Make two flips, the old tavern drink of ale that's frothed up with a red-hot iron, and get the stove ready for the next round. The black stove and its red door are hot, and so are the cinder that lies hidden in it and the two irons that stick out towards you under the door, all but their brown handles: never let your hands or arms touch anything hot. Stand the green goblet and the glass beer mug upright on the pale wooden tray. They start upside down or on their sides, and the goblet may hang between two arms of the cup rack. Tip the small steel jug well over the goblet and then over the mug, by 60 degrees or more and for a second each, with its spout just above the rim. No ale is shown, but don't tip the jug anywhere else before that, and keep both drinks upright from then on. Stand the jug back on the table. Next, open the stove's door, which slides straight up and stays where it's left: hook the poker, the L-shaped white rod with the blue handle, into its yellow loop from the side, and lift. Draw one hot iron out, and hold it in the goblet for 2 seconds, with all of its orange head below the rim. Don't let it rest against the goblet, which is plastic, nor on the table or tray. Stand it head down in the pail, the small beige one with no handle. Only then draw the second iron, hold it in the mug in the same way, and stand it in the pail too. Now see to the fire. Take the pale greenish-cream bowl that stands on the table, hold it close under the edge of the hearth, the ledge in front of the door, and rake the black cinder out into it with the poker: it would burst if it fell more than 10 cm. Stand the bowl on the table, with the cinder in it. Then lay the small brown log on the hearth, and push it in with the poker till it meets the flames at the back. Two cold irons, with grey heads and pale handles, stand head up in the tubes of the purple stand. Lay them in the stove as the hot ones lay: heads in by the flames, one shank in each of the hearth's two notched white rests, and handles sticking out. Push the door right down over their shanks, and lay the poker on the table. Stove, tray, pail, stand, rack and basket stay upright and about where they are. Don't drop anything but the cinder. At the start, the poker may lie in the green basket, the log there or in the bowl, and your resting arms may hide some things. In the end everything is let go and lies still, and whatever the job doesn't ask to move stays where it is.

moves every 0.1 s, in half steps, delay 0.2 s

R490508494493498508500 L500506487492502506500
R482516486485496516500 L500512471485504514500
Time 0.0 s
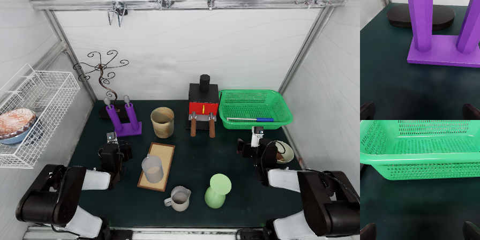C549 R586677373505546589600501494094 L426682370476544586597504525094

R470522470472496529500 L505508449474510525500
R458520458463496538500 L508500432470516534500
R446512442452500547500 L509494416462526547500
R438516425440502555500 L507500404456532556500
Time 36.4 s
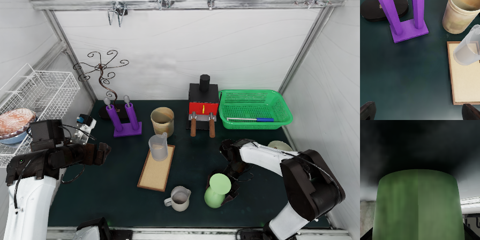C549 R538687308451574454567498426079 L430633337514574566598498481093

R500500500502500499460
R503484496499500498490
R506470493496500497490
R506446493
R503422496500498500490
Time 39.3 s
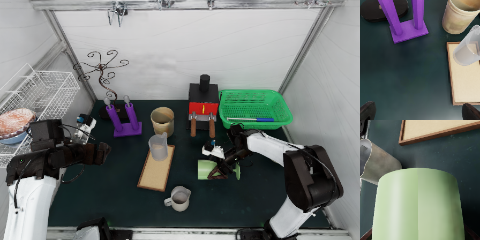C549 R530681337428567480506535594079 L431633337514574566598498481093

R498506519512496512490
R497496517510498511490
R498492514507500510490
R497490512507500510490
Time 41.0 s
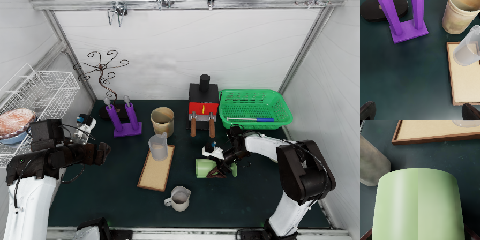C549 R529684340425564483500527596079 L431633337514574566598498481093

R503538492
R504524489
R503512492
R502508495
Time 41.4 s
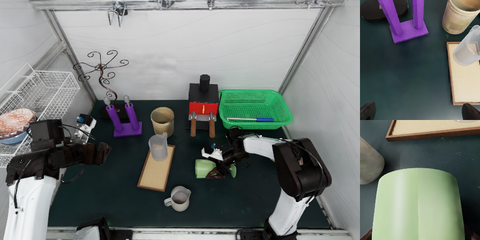C549 R529688341425564484501526597079 L431633337514574566598498481093

R503508492
R502508490495502498516
R502506490495500498516
R502504495495500498514
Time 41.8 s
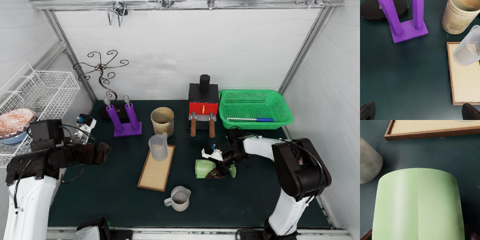C549 R529689341424564484501525597079 L431633337514574566598498481093

R501502497
R501502497
hold
hold
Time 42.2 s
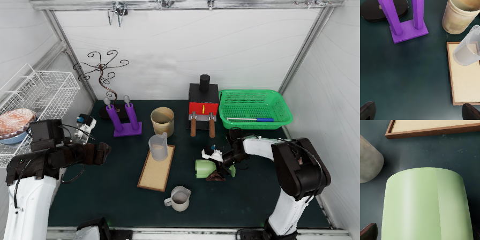C549 R529689340425563483501526596093 L431633337514574566598498481093

hold
hold
hold
hold
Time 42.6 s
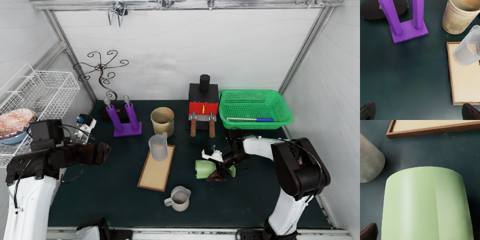C549 R529689340425563482501527596093 L431633337514574566598498481093

hold
hold
R506498504
R512494506
R521486508502498499500
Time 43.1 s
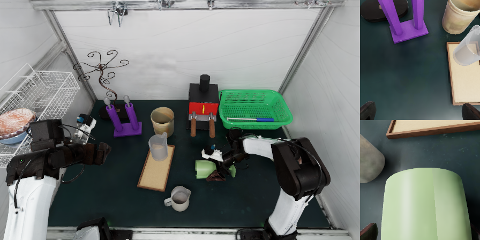C549 R529689340425563482501527596093 L431633337514574566598498481093

R529480504
R534478502
R534476497
R541472494501492497500
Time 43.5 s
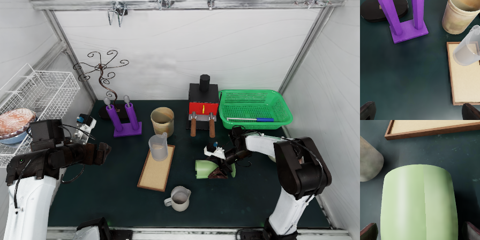C549 R533686343425564483502528596093 L431633337514574566598498481093

R546466489501492497500
R555460494502492495500
R561456498502494495500
R550460494502492481500
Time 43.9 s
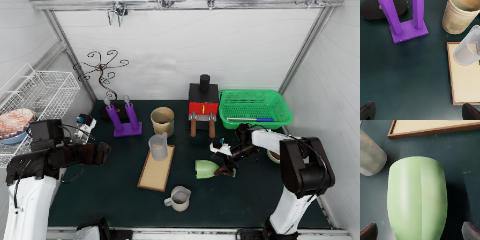C549 R540682344424563483502528596093 L431633337514574566598498481093

R539470484501490471500
R524474466498492450500
R515470457500494434500
R505462451503506417500
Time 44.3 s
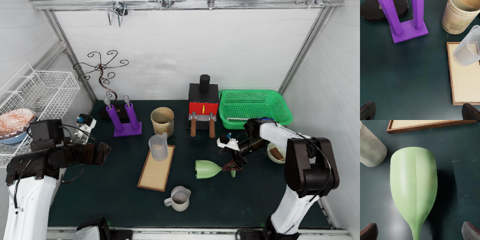C549 R546677346431571483504527596093 L431633337514574566598498481093

R507462450503518403500
R501468460513522401500
R496474473524522402500
R480480492540512408500
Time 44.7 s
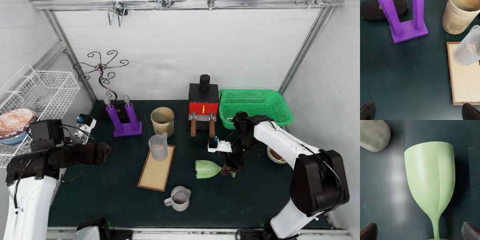C549 R542670338464592485511520597093 L431633337514574566598498481093

R467480505554504412500
R453486522560496427500
R448498536559494439500
R463514538551494454500
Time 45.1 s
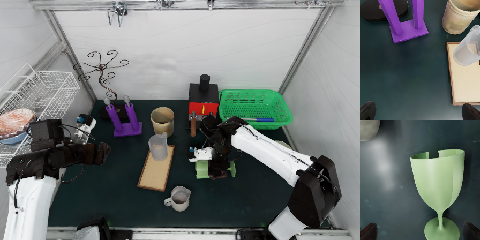C549 R531667334503600504509495599093 L431633337514574566598498481093

R472522538545494463500
R492520530531496476500
R501514526521498488500
R504504522515500495500
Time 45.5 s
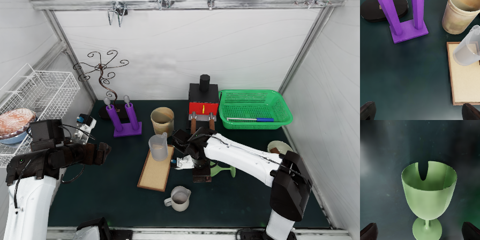C549 R524672336523595521501479598093 L431633337514574566598498481093

R506502517514500496500
R507500514511500495500
R508500512509500496500
R507500510509500496500
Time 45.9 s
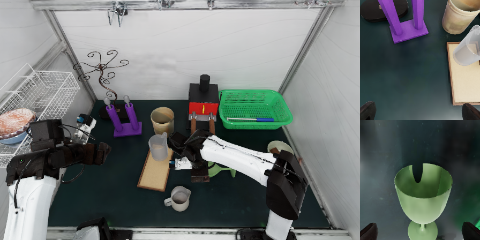C549 R524672337523594523501476597093 L431633337514574566598498481093

R507500510509500496500
R504500509507500497500
R503498507505500497500
R500498504
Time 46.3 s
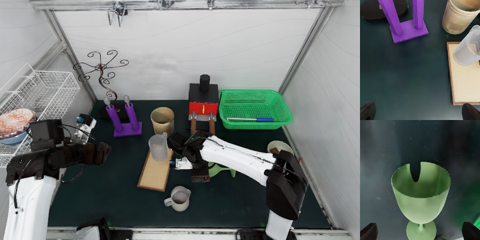C549 R525672338525593525500474596093 L431633337514574566598498481093

hold
hold
hold
hold
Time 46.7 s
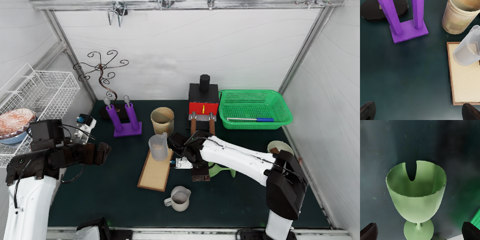C549 R525672339526593527500472596093 L431633337514574566598498481093

R498512505501498502500
R497526512502498504500
R502550519
R506566526
R511570528
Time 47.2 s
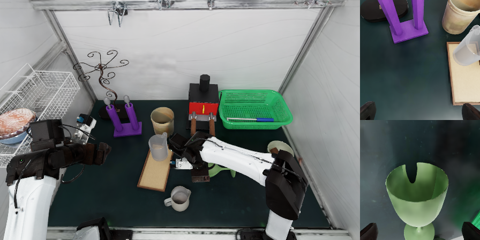C549 R525675339525593528500471596093 L431633337514574566598498481093

R515568526500500500500
R509550523
R503536521
R503524516
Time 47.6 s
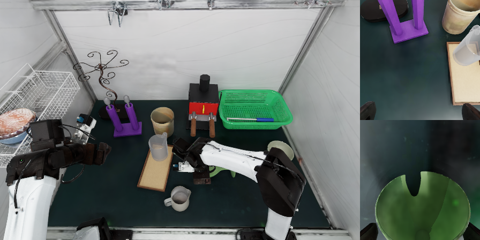C549 R528686341526593526502472596093 L431633337514574566598498481093

R506518513
R506512508
R505508506
R503506507
